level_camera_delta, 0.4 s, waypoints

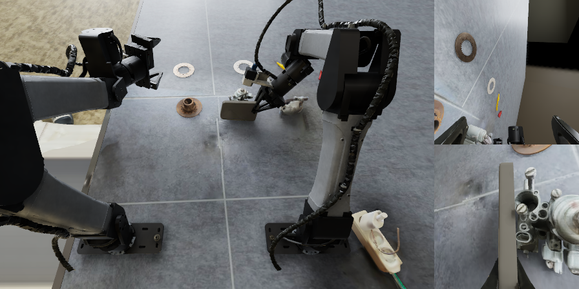R 127 508 428, -63 74 -22, 3 31 95, 14. L -170 376 506, 40 31 86, 12 -95 29, 93. Camera 560, 0 87 50, 100 0 0

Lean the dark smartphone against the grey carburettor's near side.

R500516497497501503486 L500500500500500500501
